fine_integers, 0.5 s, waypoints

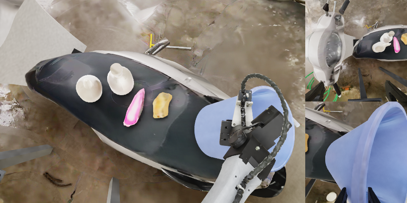R 444 -400 1113, 34 -19 -92, 32 -90 30, 33. L 275 271 1321, 48 -1 -87, -3 -100 -1, 93. Camera 280 -104 1853, 16 -6 -99, 44 -89 13
44395,-40035,111274,27999,5407,4395,3271,27469,27147,132136,30407,-448,7865,9320

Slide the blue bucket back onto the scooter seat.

43434,-37476,109939,27624,7454,3854,2948,27469,27147,132149,30404,-445,7872,9320
